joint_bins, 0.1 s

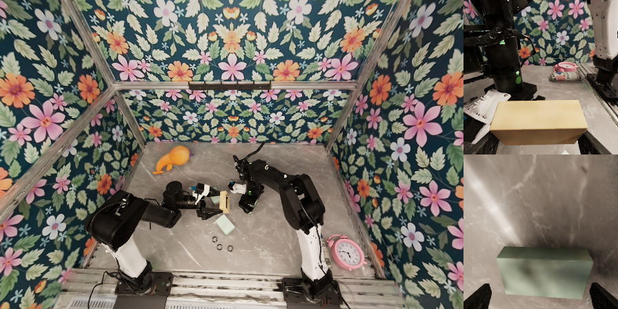R joints 32 122 91 -62 -2 -32, 325 -97 32, -8 2 -100, 89 -45 -8, 92. L joints -22 101 29 66 66 4, 263 34 154, 4 -100 -5, -100 -4 2, 76. Camera -103 -46 853, 67 5 -74, 4 -100 -3

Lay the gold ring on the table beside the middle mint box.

126 119 120 136 119 123 255 128 128 128 128 128 128 204
